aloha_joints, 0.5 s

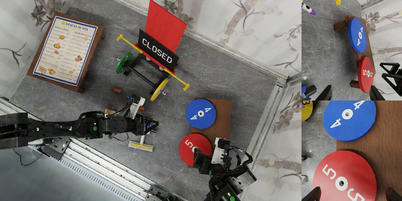R joints -26 68 51 -52 -32 -36, 260 -329 152, 48 36 -80, 34 -92 -21, 88. L joints -57 96 48 24 -3 -71, 266 -87 151, 53 -74 -42, -7 -53 84, 53. Camera 203 -118 1022, 16 9 -98, 46 -89 -1
[-0.995, 1.675, 0.830, 0.416, -0.050, -1.234, 0.56, -0.452, 1.186, 0.884, -0.914, -0.555, -0.635, 0.93]

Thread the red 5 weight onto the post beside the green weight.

[-1.153, 1.856, 0.789, 0.858, -0.150, -1.485, 0.64, -0.452, 1.186, 0.884, -0.914, -0.555, -0.635, 0.93]
